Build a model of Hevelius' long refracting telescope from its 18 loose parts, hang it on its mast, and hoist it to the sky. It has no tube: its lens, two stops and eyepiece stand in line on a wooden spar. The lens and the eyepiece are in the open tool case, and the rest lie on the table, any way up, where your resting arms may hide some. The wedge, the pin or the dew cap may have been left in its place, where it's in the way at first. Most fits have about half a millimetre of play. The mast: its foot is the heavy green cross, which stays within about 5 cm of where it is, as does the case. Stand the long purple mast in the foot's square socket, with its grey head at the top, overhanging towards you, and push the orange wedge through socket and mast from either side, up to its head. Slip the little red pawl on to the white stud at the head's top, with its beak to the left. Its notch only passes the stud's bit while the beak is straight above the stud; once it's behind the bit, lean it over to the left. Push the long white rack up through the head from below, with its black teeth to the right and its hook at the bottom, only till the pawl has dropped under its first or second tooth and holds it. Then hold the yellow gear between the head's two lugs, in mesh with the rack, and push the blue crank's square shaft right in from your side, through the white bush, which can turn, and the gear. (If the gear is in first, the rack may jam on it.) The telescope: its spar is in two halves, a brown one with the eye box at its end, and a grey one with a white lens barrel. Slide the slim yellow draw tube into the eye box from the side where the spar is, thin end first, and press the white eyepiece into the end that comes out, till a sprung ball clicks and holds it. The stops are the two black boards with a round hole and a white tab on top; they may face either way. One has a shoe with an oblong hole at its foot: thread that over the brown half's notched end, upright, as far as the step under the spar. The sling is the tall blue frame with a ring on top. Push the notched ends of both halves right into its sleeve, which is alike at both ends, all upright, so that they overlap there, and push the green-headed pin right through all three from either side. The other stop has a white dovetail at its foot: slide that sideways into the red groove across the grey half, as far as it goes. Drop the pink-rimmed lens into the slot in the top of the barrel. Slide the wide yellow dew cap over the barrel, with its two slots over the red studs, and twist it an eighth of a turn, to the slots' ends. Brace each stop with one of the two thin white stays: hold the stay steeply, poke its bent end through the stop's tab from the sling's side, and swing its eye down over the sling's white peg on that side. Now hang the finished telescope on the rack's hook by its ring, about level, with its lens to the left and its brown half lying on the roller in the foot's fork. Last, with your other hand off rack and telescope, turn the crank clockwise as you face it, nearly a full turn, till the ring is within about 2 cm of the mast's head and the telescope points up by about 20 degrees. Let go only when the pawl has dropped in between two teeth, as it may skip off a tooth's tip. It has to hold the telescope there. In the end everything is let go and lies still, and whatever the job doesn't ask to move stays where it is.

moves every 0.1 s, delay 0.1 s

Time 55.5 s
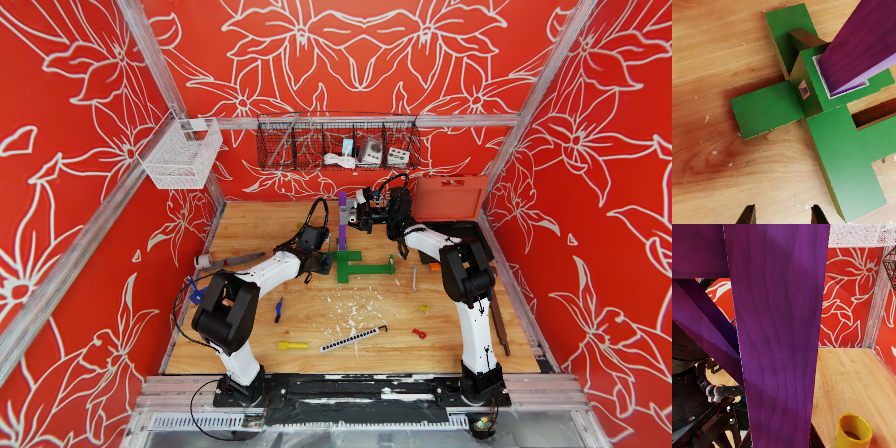C550 R501662396400500495495501600022 L489704379526585547594489467031

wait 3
R500501501500501500514 L493499502497493497495
R500501501500501500512 L485499505493487495495
R509501500499501499507 L476499506488477491500
R518499499 L468501507484470488500
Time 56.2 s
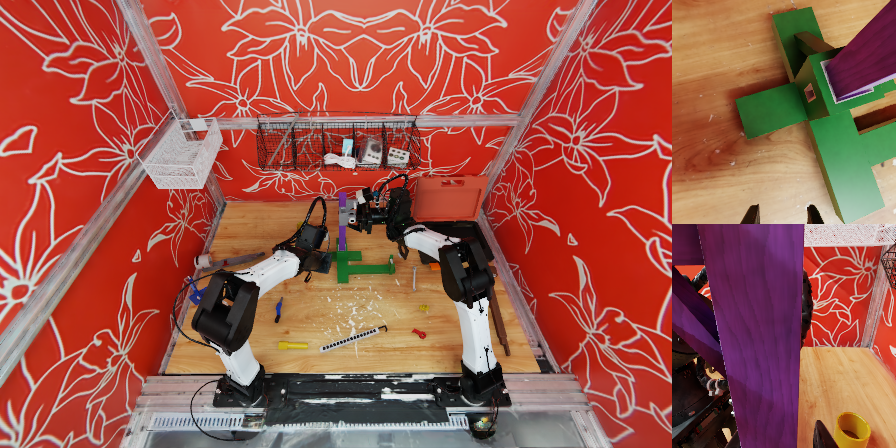C550 R501663396400500496496500600034 L486703381525585546596485477027

R528498497498503498500 L465503504481465487500
R536494495497505497500 L466505500478462486500
R540488487497509495500 L467506498478461485500
R540479481498511494500 L467506497478460485500
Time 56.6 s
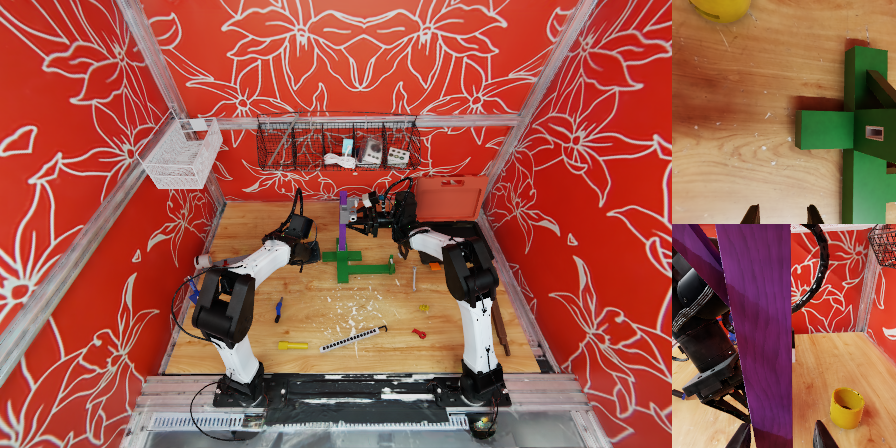C550 R510669398400505502502506600034 L475702385520589541594471516027

R534479478498511494500 L466506496478459485500
R528484480498510494500 L467505497477459485500
R518492487498506496500 L467505497478459486500
R511497492497503497500 L468505495478459486500
